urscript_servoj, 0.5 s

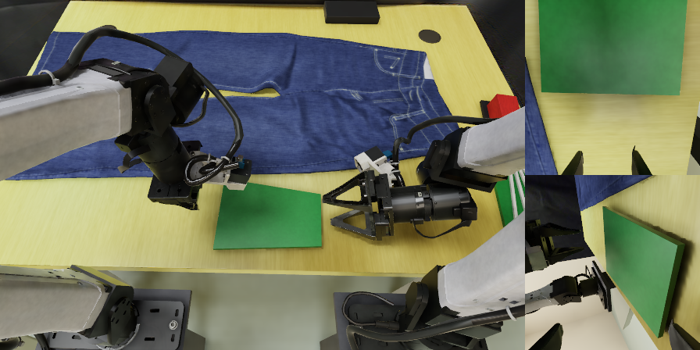R joints -14 98 32 -54 -67 -29, 176 -115 65, 5 94 -34, -5 -34 -94, 80. L joints -21 79 48 -57 9 71, 198 125 69, -1 -16 -99, -100 3 1, 35. Camera -55 3 558, 52 1 -86, 2 -100 0
servoj([-0.2522, 1.7056, 0.5551, -0.9377, -1.1674, -0.5084]) # right
rq_move(33) # right
servoj([-0.3643, 1.3786, 0.8458, -0.9987, 0.1649, 1.2373]) # left
rq_move(158) # left

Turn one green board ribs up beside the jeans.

servoj([-0.2438, 1.6889, 0.5523, -0.9187, -1.1874, -0.4848]) # right
rq_move(32) # right
servoj([-0.3868, 1.4084, 0.7909, -0.9177, 0.1649, 1.2446]) # left
rq_move(162) # left
